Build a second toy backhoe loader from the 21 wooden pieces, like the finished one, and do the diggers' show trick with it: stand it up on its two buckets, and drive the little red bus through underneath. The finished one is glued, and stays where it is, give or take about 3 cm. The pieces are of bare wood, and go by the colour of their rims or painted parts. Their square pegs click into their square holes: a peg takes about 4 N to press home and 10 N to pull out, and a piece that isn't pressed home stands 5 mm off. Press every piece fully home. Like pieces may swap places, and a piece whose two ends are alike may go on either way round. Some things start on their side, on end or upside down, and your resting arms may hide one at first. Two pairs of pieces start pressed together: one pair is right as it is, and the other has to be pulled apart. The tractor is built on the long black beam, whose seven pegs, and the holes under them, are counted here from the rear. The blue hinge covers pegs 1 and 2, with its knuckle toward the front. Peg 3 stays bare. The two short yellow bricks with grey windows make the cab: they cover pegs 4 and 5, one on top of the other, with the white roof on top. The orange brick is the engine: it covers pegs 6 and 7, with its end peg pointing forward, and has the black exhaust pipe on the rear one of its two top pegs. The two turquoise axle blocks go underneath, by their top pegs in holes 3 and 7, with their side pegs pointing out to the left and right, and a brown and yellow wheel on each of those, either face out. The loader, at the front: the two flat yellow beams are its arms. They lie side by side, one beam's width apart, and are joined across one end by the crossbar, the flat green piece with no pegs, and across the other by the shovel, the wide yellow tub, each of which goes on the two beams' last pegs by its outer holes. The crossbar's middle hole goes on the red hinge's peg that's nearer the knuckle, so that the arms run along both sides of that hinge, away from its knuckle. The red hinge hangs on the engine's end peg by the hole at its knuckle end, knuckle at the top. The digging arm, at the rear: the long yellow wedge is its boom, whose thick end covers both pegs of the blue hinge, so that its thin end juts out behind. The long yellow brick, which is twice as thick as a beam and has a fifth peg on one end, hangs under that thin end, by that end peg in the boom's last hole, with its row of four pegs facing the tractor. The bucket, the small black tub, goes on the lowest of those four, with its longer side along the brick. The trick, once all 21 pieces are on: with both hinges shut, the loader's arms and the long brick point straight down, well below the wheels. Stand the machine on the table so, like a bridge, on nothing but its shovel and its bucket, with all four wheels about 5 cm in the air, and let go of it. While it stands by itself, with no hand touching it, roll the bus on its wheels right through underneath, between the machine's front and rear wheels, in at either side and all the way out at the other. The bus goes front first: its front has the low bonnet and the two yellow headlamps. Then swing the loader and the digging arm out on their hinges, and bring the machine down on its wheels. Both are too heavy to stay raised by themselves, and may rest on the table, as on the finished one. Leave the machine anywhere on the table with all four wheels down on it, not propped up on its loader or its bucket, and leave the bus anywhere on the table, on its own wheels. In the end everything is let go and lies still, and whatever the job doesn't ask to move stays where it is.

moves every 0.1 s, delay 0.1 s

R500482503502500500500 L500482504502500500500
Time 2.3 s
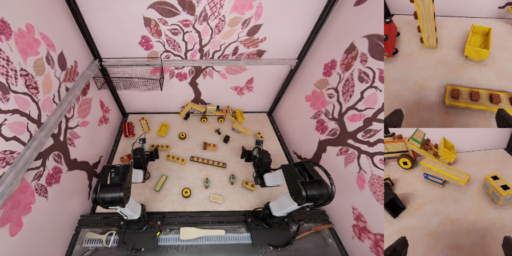C551 R591700377506533594600502493093 L436704380497543590600499504092

R500463507505500500500 L500465507505500500500
R498443505504499500500 L501445506505500500500
R495432503501498500500 L502432506504501500500
R490448492490496499500 L511440494494503500500
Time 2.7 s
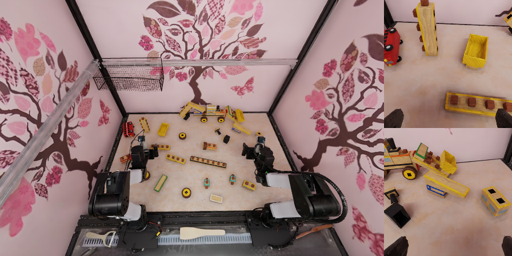C551 R591688378506528596600502493093 L436694381496540592600499504092

R485472482478493498500 L518458482483506499500
R480492475468491497500 L524474471474507499500
R479499470464490497500 L527483465468508500500
R482502471467491497500 L524493466470507500500
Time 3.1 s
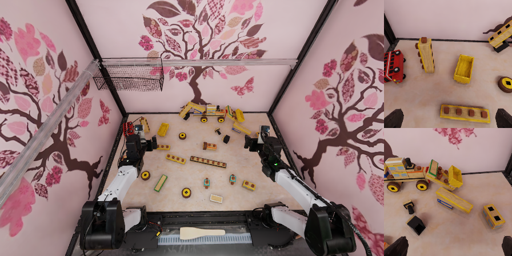C551 R586670376500541591600501499093 L441672378501548588600499499092

R486505472472493497500 L518499468473506501500
R489508474475494497500 L514504470475505501500
R489505477477494497500 L513500473478504502500
R486493477476493497500 L518486473477506502500
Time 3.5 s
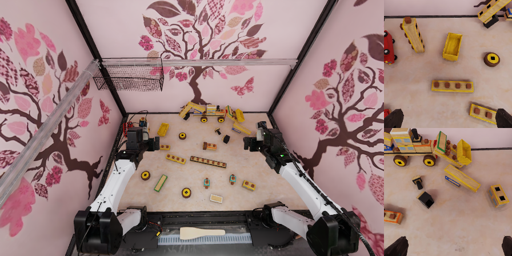C551 R582669370496561579600500505093 L446669371506566575600498494092

R483484473474492497500 L522478469475507503500
R481479470473491497500 L522476467475507504500
R482482466471491496500 L519480464475506504500
R486491465472493496500 L512492465476504504500
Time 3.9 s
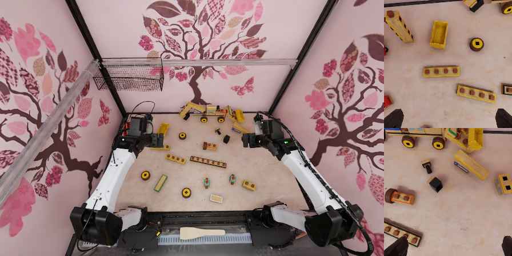C551 R576659367492576565599499513093 L455659366510578561599499485092

R489496465473494496500 L508497468478502504500
R495502470480496497500 L503501474484501504500
R499503477487498498500 L501502481489500503500
R501505483492499499500 L498502487493499502500
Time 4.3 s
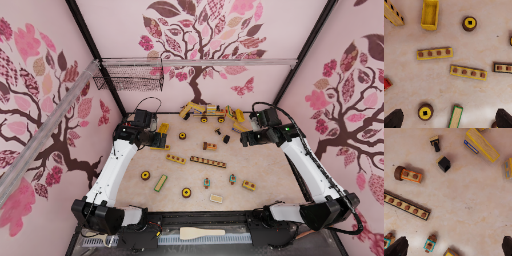C551 R573657361492587549598499518093 L457658360509587548598499482092

R500501489495499500500 L498500492496499501500
R499499493497499500500 L499498496
R498498494 L500497497
R498498496 L500498498
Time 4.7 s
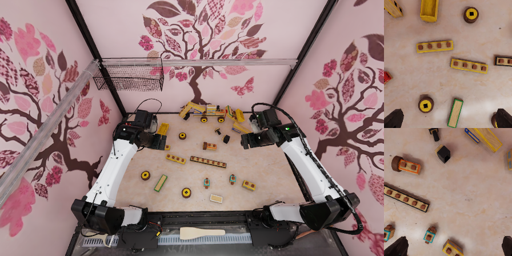C551 R574658359493588546598499518093 L457658358508589545598500483092

R498498498
hold
hold
hold
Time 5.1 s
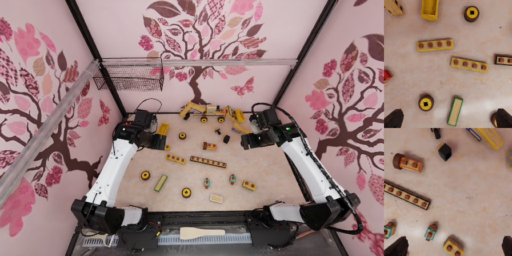C551 R573658358492589545598499519093 L457658358508589545599500483092

hold
hold
hold
hold
L500500500
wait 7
R500500500
hold
hold
hold
hold
hold
R503504509500497500466 L498506508499500500487
R505509517499495499466 L497512516499500501487
R507514530499490499482 L496517528498501501492
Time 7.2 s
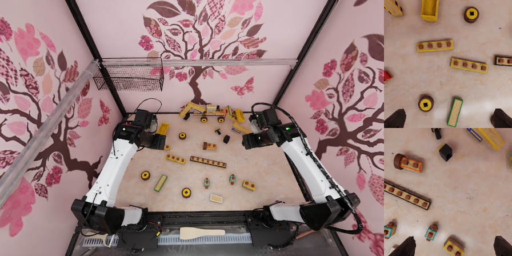C551 R573659360491589545598500520060 L457658359508589545599500483080

R509515539500487499500 L496521538
R507511539502485499500 L496519538
R505511539503483499500 L497516539500503501500
R505513538503482499500 L498515539501504500500
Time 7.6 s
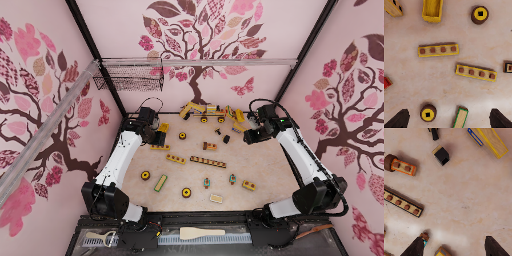C551 R576664369489591541596499527059 L455666368505591541599501484080

R507517539502481500500 L498518541500504500500
R508520540502481500500 L497522541499504500500
R507520540502481500500 L497523541498504500500
R506519539503481500500 L497522541499504499500
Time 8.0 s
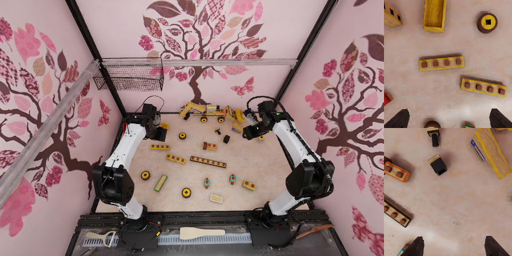C551 R579672383483591538591499542059 L454674381504592538598503482080

R506518539503481501500 L497522541499504499500
R508519538503481502500 L497523540498504499500
R508520537503481502500 L498524539498504499500
R508522536503481502500 L497526538497504499500
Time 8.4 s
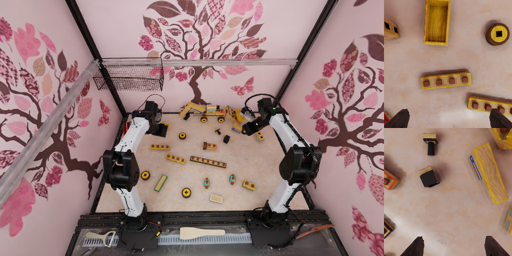C551 R582680396477590536583499556059 L453682393505593536598503480080

R507523535503481502500 L497527537496504499500
R507523534503482503500 L496528536496504499500
R508524533503482503500 L496529534495503499500
R508524531502483504500 L495531530494503499500
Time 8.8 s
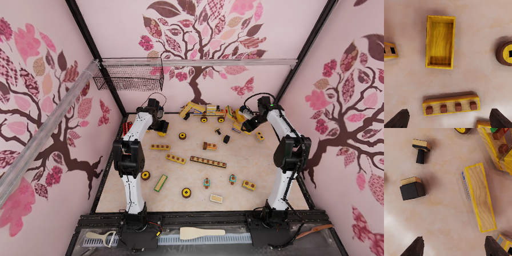C551 R585687409471589535574498567059 L452691406505594534598503478080

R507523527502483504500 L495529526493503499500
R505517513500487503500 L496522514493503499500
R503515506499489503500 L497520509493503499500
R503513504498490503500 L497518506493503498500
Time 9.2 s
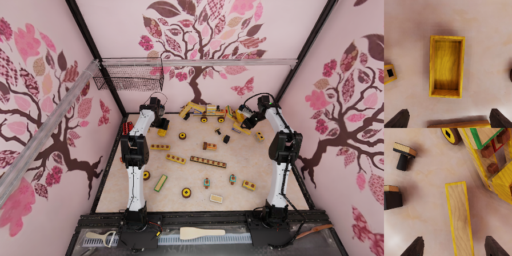C551 R587693418466587535566496575059 L451697415504595532597503477080

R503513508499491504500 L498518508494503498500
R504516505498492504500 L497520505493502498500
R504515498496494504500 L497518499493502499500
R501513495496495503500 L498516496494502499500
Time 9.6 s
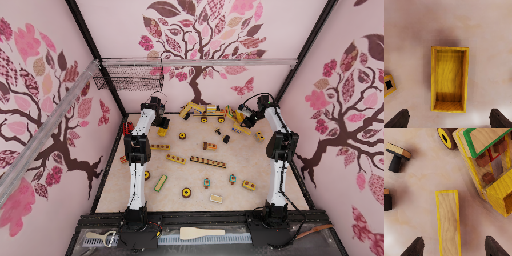C551 R588696423463586535561494579059 L451700420505595531597503476080

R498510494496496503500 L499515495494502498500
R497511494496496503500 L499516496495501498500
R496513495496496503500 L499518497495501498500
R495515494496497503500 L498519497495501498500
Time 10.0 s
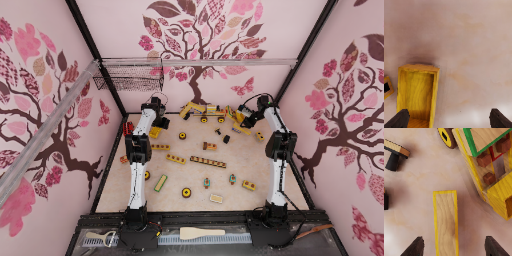C551 R588698424462586534559495580059 L451702420505596529597502476080

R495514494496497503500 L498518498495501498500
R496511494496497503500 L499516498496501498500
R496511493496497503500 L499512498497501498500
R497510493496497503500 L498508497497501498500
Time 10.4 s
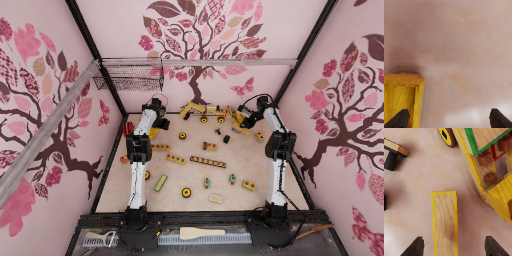C551 R588699424462586533559495580059 L451705420505596528597502476080

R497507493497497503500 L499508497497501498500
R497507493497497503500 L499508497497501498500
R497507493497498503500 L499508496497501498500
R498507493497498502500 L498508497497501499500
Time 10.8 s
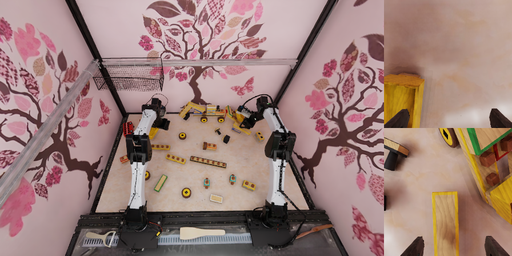C551 R587699424460586533558496581059 L451705420506596528597501475080

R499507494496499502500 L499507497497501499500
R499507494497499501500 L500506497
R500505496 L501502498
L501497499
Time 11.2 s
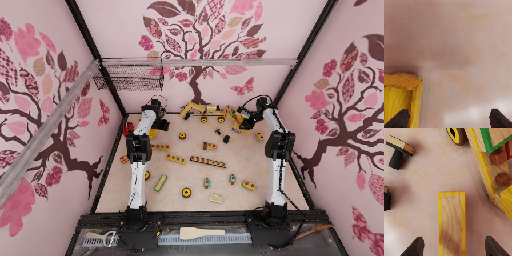C551 R586702422459586530557499582059 L450708419507597524597500475080

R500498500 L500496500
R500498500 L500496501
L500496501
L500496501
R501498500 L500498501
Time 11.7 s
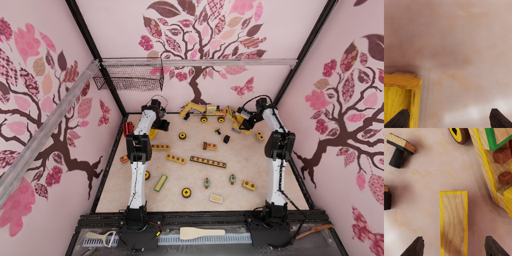C551 R586702422458586529557499582059 L450707419507597525597500474080

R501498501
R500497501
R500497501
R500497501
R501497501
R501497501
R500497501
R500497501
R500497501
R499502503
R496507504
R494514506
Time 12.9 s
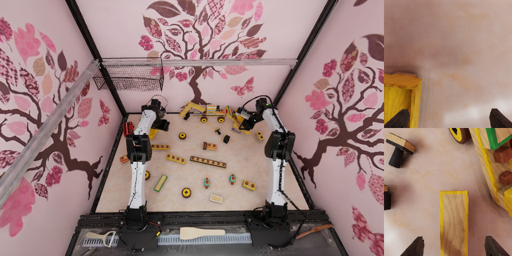C551 R586702422458586530557499582059 L450707419507597525597500474080

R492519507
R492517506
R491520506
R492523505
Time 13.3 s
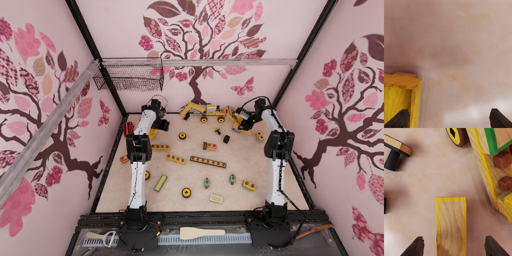C551 R584704424458585532556497583059 L450707419507597525597500474080

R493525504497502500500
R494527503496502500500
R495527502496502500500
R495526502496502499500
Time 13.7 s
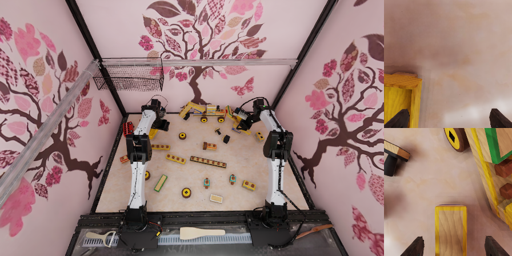C551 R583705425458585532557497582059 L450707419507597525597500474080

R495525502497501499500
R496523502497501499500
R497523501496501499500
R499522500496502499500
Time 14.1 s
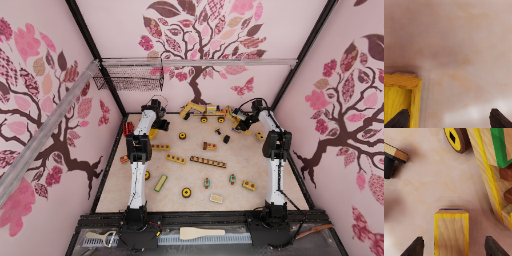C551 R582707426458585533557497582059 L450707419507597525597500474080

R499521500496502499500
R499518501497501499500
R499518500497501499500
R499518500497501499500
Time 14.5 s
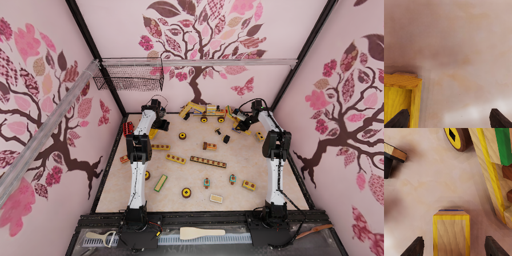C551 R582708426458585532557497582059 L450707419507597525597500474080

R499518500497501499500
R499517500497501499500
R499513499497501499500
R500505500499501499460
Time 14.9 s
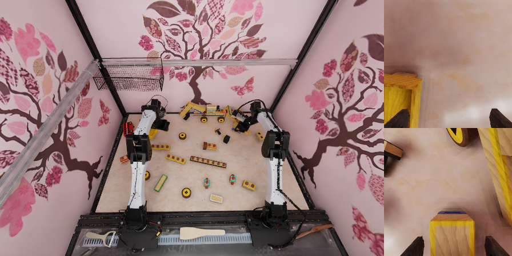C551 R581712426458585530557499582059 L450707419507597525597500474080

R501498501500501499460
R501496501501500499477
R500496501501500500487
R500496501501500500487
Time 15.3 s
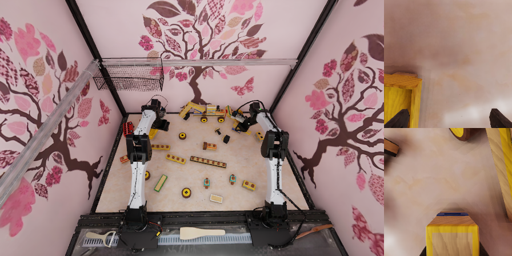C551 R581714426459586530558499581031 L450707419507597525597500474080

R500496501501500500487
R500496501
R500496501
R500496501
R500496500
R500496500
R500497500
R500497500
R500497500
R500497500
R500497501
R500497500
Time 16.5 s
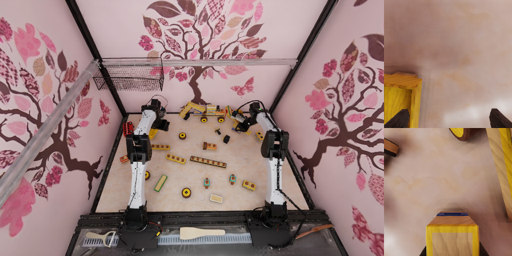C551 R581714426459586530558499581031 L450707419507597525597500474080

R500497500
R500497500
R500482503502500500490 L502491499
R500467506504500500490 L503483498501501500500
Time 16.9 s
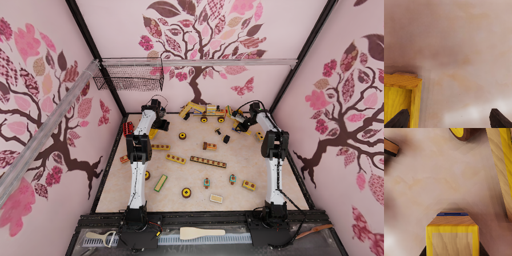C551 R581714426459586530558499581031 L450707419507597525597500474080

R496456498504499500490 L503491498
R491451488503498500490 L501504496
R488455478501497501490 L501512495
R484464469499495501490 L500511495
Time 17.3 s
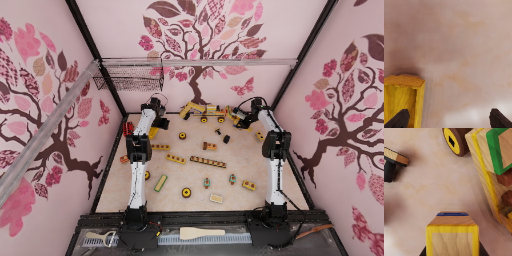C551 R580701424459585533557496582031 L450705420507596526597500474080

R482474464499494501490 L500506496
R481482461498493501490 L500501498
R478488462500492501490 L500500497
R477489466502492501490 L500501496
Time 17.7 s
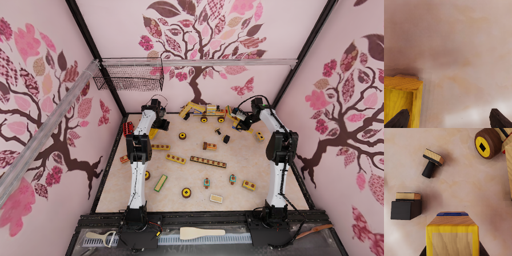C551 R575695411458586528554499584031 L450707420507596526597500474080

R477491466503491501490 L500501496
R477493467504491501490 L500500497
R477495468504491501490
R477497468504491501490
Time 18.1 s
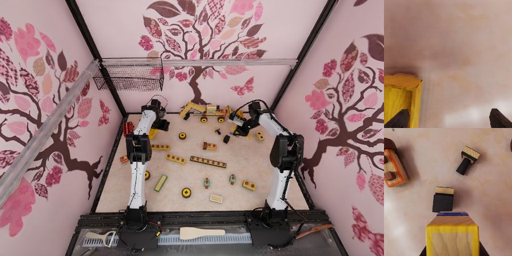C551 R568693399457587524548500587031 L450707419507596526597500474080

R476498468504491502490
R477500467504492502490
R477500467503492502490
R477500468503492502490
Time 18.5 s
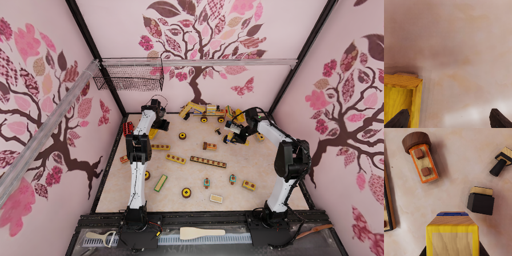C551 R562694386455587522542499591031 L450707419507596526597500474080

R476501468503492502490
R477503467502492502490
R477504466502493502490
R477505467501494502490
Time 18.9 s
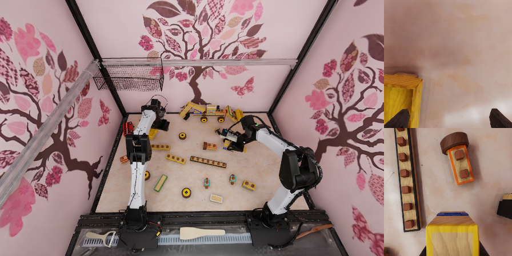C551 R554695371453586519532497595031 L450707419507596526597500474080

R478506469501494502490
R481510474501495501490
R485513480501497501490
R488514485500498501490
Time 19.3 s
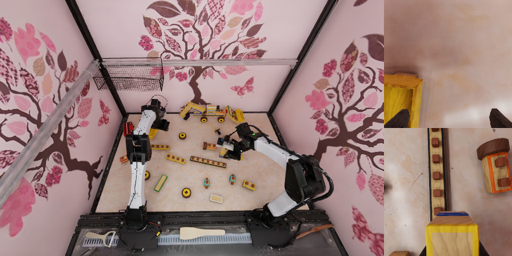C551 R547697360451586515526497597031 L450707419507596526597500474080

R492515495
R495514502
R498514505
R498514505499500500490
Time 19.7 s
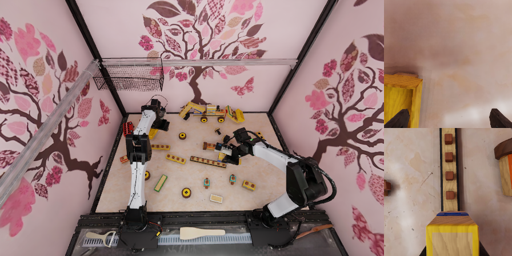C551 R546701357450585515525497597031 L450707419507596526597500474080

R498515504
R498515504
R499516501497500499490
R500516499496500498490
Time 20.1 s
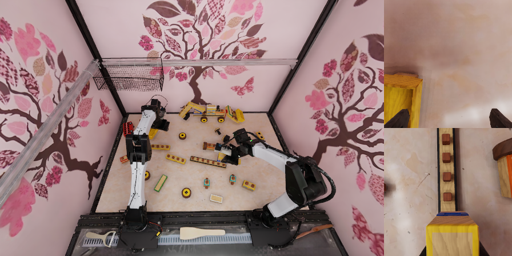C551 R545702358450585516525496597031 L450707419507596526597500474080

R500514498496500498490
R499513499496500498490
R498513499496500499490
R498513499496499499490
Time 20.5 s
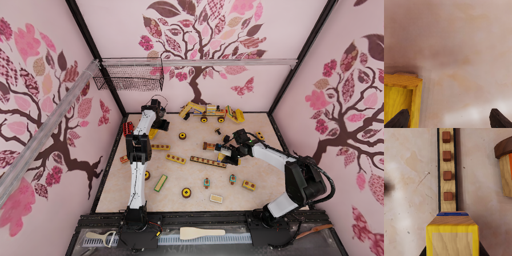C551 R545702358450585516525496597031 L450707419507596526597500474080

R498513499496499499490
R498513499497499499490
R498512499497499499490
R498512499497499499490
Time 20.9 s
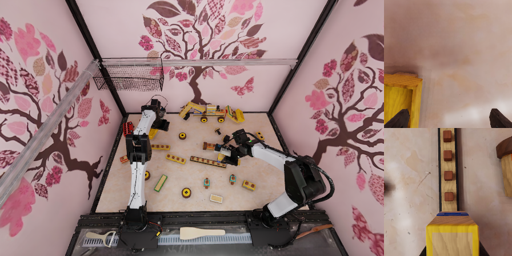C551 R545703358450585516525497597031 L450707419507596526597500474080

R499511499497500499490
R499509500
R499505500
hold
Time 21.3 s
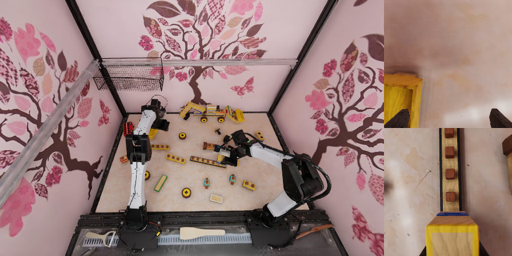C551 R545706357451586513524499597031 L450707419507596526597500474080

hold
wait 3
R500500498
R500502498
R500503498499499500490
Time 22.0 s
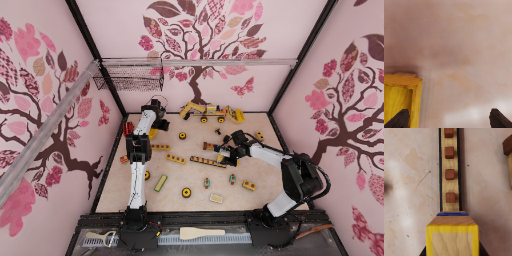C551 R545706357451586513524499597031 L450707419507596526597500474080

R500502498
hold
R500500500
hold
